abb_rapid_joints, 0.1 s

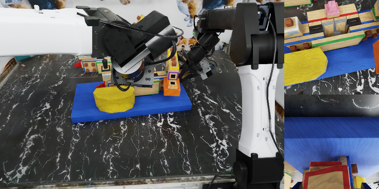R joints -1 127 108 -73 -35 85, 421 -208 79, -5 56 -82, -100 -9 0, 62. L joints -65 103 92 -53 -36 -50, 262 -39 196, 69 -9 -72, -12 -99 0, 51. Camera -158 -35 505, 74 -4 -67, -6 -100 0
T_ROB_R: MoveAbsJ [-1.3,127.4,108.2,-73.0,-34.7,84.8], vmax, fine, tool0;
T_ROB_R: g_MoveTo 62.0;
T_ROB_L: MoveAbsJ [-65.5,102.8,92.4,-52.8,-36.3,-49.6], vmax, fine, tool0;
T_ROB_L: g_MoveTo 50.7;

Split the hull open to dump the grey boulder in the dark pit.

T_ROB_R: MoveAbsJ [-2.4,127.7,112.0,-77.7,-34.3,83.4], vmax, fine, tool0;
T_ROB_R: g_MoveTo 63.0;
T_ROB_L: MoveAbsJ [-64.9,102.7,92.6,-53.4,-36.0,-49.3], vmax, fine, tool0;
T_ROB_L: g_MoveTo 51.8;
